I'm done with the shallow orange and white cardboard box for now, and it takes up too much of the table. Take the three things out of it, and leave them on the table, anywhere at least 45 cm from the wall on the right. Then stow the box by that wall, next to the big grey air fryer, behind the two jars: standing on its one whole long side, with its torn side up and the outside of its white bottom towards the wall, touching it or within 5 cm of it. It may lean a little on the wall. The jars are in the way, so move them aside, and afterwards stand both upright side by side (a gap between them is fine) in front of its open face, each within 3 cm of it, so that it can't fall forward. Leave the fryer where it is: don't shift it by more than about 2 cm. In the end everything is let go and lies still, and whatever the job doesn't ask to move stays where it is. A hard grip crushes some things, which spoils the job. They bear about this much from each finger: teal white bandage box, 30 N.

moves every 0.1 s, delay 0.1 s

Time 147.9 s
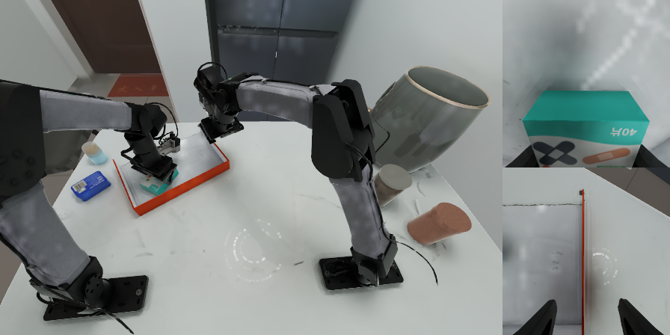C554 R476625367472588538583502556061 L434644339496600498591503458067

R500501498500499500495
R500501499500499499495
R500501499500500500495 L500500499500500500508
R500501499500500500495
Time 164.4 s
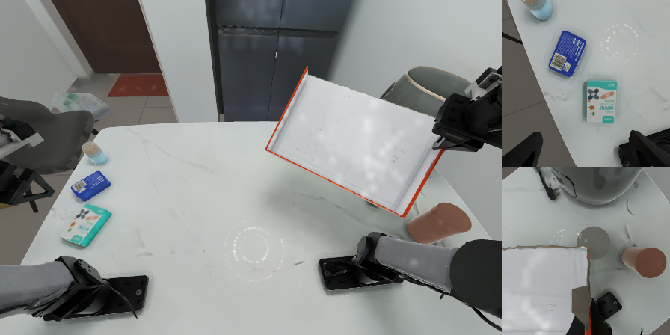C554 R602574315522591535580504440002 L386604306506596527596502472086

R541456470518506485498
R537456470516505483498
R536456470515505482498
R536457467514506480498
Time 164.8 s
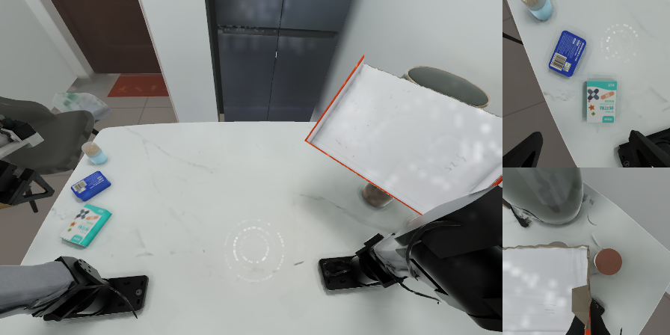C554 R617566302536585538568503427002 L386604306506596527596502472086

R538459466513507479498
R543460461512508476498
R550459458511509473498
R558458452509510469498
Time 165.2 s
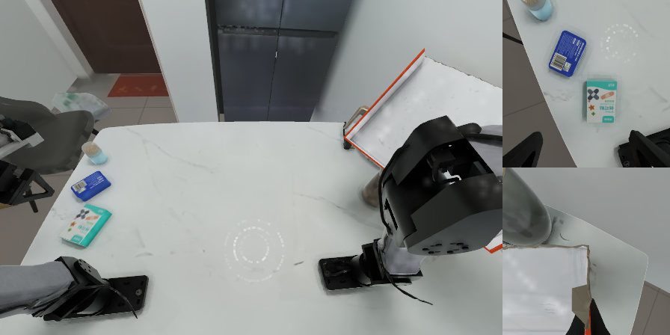C554 R629559285554577535551504414002 L386604306506596527596502472086

R563456449507510465498
R564459450505511463498
R562464452504511463498
R560469461504512465498
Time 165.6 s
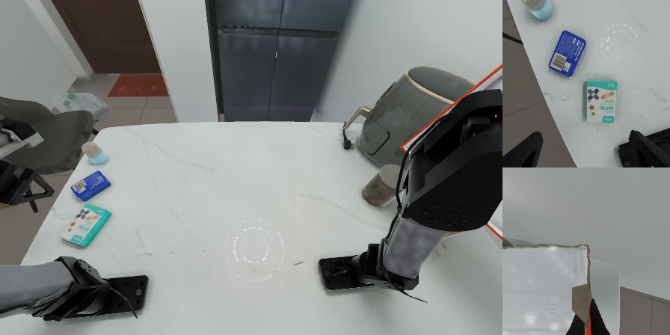C554 R647557266573563528533503406002 L386604306506596527596502472086

R558470466504515466498
R555474478504515467498
R551475485503516468498
R545477495501515470498
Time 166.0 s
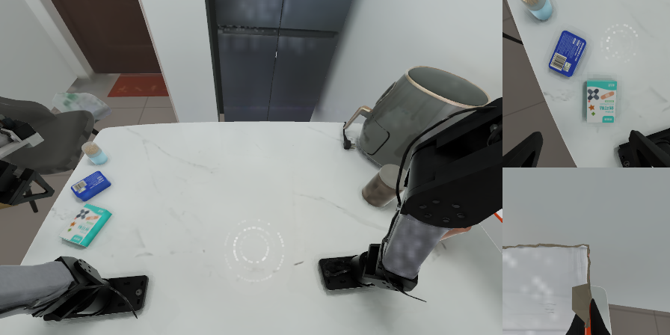C554 R665566256585548519518508402002 L386604306506596527596502472086

R540476499499513471498
R532473501498511474498
R525471501497508476498
R518462499496506478498
